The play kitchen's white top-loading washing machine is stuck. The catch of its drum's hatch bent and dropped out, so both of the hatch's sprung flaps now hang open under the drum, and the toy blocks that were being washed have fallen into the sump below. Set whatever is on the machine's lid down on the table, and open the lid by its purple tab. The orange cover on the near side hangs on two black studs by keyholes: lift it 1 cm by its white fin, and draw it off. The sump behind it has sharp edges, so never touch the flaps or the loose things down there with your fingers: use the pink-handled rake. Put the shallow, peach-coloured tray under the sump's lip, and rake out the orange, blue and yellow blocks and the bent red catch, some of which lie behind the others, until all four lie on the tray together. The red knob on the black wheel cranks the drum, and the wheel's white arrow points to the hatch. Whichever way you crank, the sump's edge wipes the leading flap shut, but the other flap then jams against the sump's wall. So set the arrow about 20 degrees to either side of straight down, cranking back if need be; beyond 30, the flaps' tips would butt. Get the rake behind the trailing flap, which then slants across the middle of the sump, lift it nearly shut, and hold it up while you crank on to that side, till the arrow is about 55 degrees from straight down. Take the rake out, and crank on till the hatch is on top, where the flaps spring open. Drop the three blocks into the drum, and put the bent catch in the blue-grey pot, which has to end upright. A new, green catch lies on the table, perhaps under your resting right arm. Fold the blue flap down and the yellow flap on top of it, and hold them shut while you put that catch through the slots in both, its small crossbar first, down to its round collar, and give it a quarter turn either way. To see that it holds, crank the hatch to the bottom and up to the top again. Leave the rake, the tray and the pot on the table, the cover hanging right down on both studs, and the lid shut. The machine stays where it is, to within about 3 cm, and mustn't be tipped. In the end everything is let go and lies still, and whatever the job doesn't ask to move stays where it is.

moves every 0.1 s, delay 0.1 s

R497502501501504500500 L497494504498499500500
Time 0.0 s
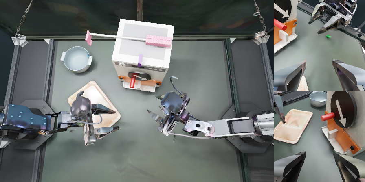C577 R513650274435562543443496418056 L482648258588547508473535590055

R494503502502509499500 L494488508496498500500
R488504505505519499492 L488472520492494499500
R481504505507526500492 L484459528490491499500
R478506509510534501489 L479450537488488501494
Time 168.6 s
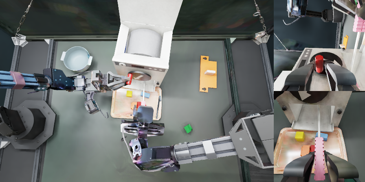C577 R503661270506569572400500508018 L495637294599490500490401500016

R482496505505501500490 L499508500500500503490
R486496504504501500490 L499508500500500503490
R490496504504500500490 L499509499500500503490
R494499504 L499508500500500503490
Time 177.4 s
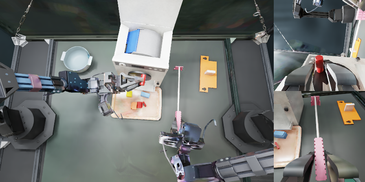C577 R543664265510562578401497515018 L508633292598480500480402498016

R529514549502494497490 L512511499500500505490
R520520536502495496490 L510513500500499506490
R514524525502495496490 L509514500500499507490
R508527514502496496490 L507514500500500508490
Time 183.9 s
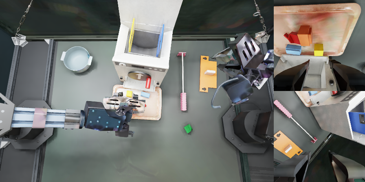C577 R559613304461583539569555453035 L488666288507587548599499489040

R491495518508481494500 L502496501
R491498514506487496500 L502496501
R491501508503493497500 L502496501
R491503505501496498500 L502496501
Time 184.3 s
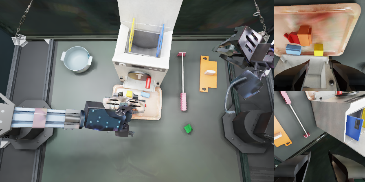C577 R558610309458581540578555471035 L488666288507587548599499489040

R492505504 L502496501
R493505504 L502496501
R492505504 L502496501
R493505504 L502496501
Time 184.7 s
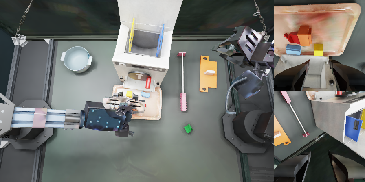C577 R558610309458581540579555472035 L488666288507587548599499489040

R493505504 L502496501
R492505504 L502496501
R493505504 L502497501
R493504504 L502497501
R493505504 L502497501
R493505504 L502497501
R493505504 L501497501
R493505504 L501497501
R493505504 L501497501
R493506504 L501497501
R493505504 L501497501
R493505504 L501497500
R493506504 L502500501
R493505504 L502503503
R493505504 L502511506
R493505504 L502516508
R493505504 L501519511
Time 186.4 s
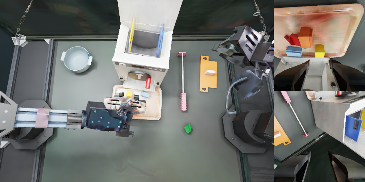C577 R558610309458581540579555472035 L490669288508587548599498487040

R493505504 L499520513
R493505504 L498518513
R492505503 L497516511
R495504503 L497511509
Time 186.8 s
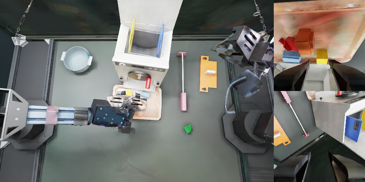C577 R557610309458582539579554472035 L491675291508587548599498487040

R496502502 L496508507
R497502502 L496504505501499500460
R497501501 L495503504501499501460
R497501501 L496502504501500501475
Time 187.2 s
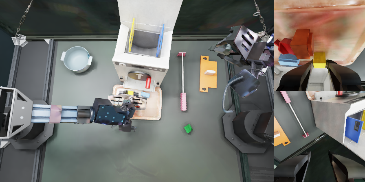C577 R557611309458582539579554472035 L491676292508587549599498488023

R498502501 L496501504501500501478
R498502501 L496501503500499501478
R498502501 L496501504500499501478
R498502501 L496496502
R498501502 L496490501
R498502501 L496476496501500500490
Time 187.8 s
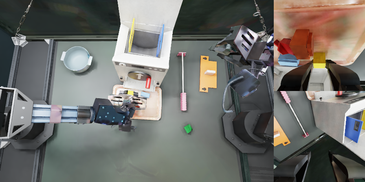C577 R557611309458582539579554472035 L490676292507587549599499488023

R498502501 L497462493501501499490
R498502501 L502442488502505495490
R498502501 L505430483503508492490
R498502501 L508420482504509490490
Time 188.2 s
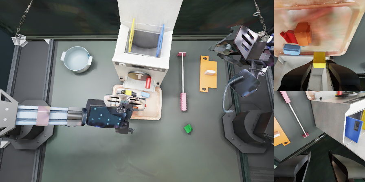C577 R557611309458582539579554472035 L489662289511586550599497484023

R498502501 L510415483505510489490
R498502501 L511412489506510488490
R498502501 L512411494506509489490
R498502501 L514412507508506491490
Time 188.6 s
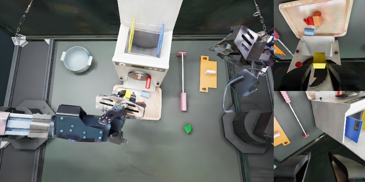C577 R556611309458582539579554472035 L493635284526581553595487472023

R498501501 L514416517509503493490
L516428535509497497490
L517438549509493501490
L515464566509489506490
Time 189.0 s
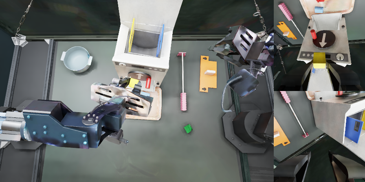C577 R556611310458582539580554472035 L499609292529574560594488469023

L514483573508487508490
L511502568506489507490
L508513560504491505490
L506518547503495502490
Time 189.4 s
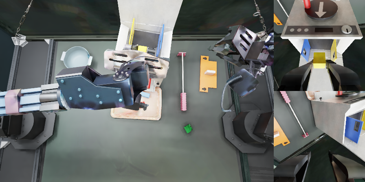C577 R556611310458582539580554472035 L504609315514572568598498482023

L505519537
L503514526
L501511519
L498506512
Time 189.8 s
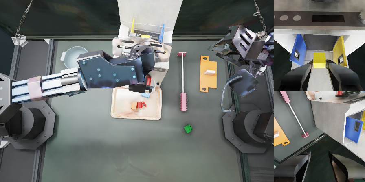C577 R556611310458582539580554472035 L506615324513571569599498483023

L498502507
L497499504
L496500504
L497498504
L497498504
L497498504
L497498504
L497498504
L497498504
L497498503
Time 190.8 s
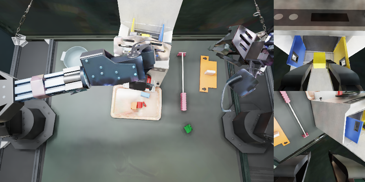C577 R556611310458582539580554472035 L506616325513571569599499483023

L498498502
L499497501
L499497501
L499497501
L499497501
L499498501
L499497501
L499498500
L499497501
L499497501
L499497501500500500514
L499498501500500500514
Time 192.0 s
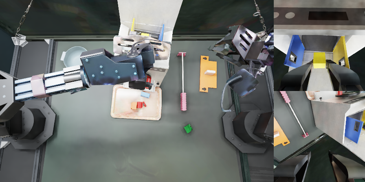C577 R556611310458582539580554472035 L505617326512571570599499483024

L499498500500500500512
L499497500
L499497500
L500497500
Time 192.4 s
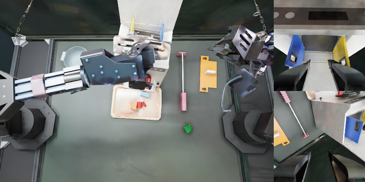C577 R556611310458582539580554472035 L505617326512571570599499483036

L499497500
L498493496
L498489492
L497481479499500499500
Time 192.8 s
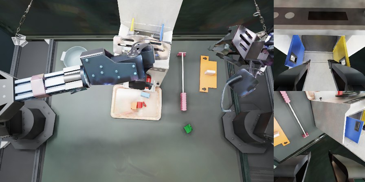C577 R556611310458582539580554472035 L505617326511571569599500484036

L496472469499500497500
L495472454494499491500
L492477445489497485500
L489496440482492479500
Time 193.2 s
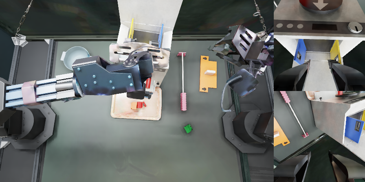C577 R556611310458582539580554472035 L503612313514575565599492487036

L487513439477489476500
L487525444474485476506
L488530448472482477506
L489535455472478481505
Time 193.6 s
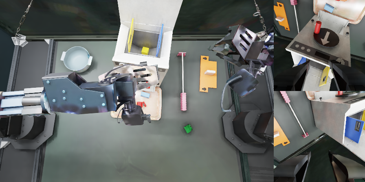C577 R556611310458582539580554472035 L498621294527585546592464513041

L490536459472476483500
L492539466472473486500
L493538471472471488500
L493540478474469492500
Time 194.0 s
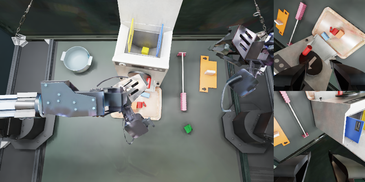C577 R556611310458582539580554472035 L495637281531592525574460554043

L493541484475467493500
L494544490476466496506
L495548492476465498506
L496547495479467500500
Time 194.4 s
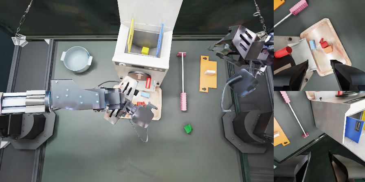C577 R556611310458582539580554472035 L493651276530595510540478589048

L497543497482469501500
L498533497486477501500
L499524498490484501500
L499513499495491501500
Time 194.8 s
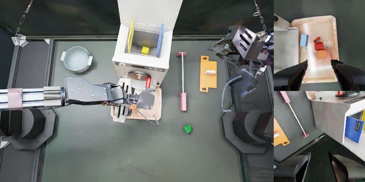C577 R556611310458582539580554472035 L492663275528596502511495599049

L500507499497496500500
L500504498
L500503499
L500502499
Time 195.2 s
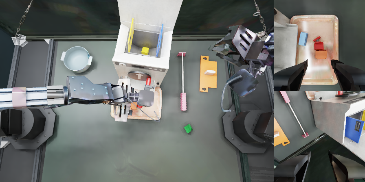C577 R556611310458582539580554472035 L492664275528596501508497600049

L500503499
L500503499
L500502499
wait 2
L500505499
L500508499
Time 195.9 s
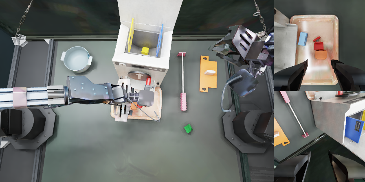C577 R556611310458582539580554472035 L493665275528596501508497600049

L502515499
L503521498
L504524499
L504525499
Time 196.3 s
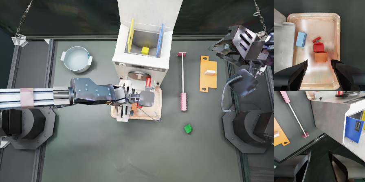C577 R556611310458582539580554472035 L494671275527596501507497600049

L504521499
L503519498
L502513499
L502509498
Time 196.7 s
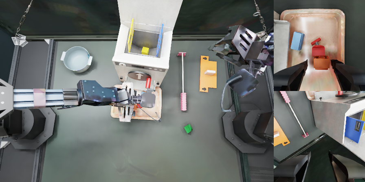C577 R556611310458582539580554472035 L495678275527596500507497600049

L501504498500501500460
L500502499500501500460
L501501498500500500465
L501501499500500500472
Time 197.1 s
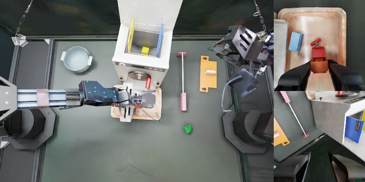C577 R556611310458582539580554472035 L495679275527596500508497600028

L501501498500501500473
L500500498500500500473
L500496498
L499490499
L498475498
L498460499501501498490
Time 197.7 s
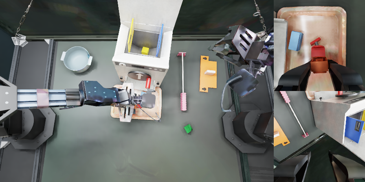C577 R556611310458582539580554472035 L493678275525597500508498600028

L502440499502501493490
L505427499503501490490
L506417500505501487490
L506412500506501486490
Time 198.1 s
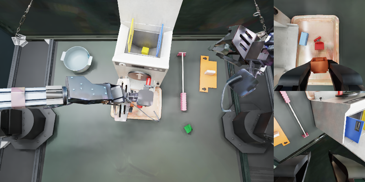C577 R556611310458582539580554472035 L492658276532595503507494600028

L508409503507500485490
L509409508507499485490
L511412518507496487490
L512415525508494489490
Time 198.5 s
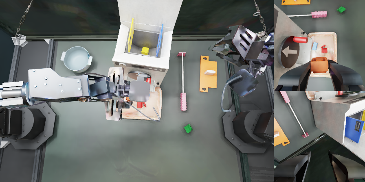C577 R556611310458582539580554472035 L495630279545589511504485599028

L514428541508489493490
L515438555508485496490
L517462565507483500490
L519481570506482503490
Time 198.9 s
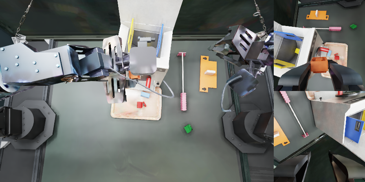C577 R556611310458582539580554472035 L500609296546585526489476597028

L517500564504485503490
L514511557502489502490
L510517544501494501490
L508520535501497500490
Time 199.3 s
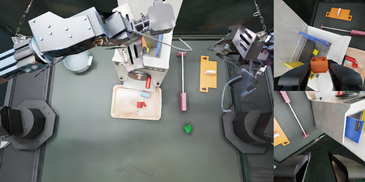C577 R556611310458582539580554472035 L504614316537586535476473593028

L506513523
L506507516
L504502507
L503499503
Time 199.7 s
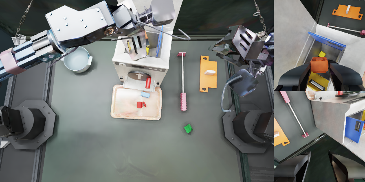C577 R556611310458582539580554472035 L506619323537586536475472593028

L502497501
L502497501
L502496500
L502496500
L501496501
L502496500
L502496501
L501495501
L502495500
L502495500
L502496500
L502496500501501499514
L501496501501500499514
L501496501501500499511
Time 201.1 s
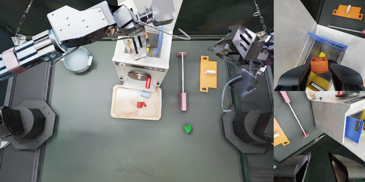C577 R556611310458582539580554472035 L506619323537586536475472593039

L501496500
L501496500
L501496501
L502496499
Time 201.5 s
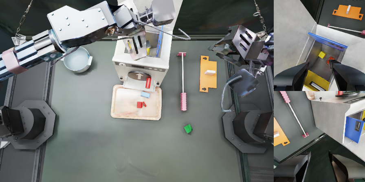C577 R556611310458582539580554472035 L506619323537586536475472593040

L501491495
L500487491
L498478479501502499500
L498469467501503499500
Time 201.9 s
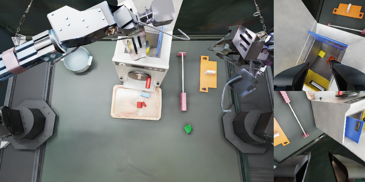C577 R556611310458582539580554472035 L505619322535587535475472593040

L497467451503509501500
L496471441505515504500
L494487433508524509500
L492502429509531514500
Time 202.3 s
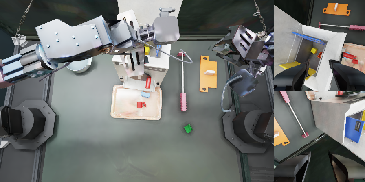C577 R556611310458582539580554472035 L504613304534588534493467594040

L492514432510534517505
L492521436511535519505
L493529446512535520505
L494536452512534522500
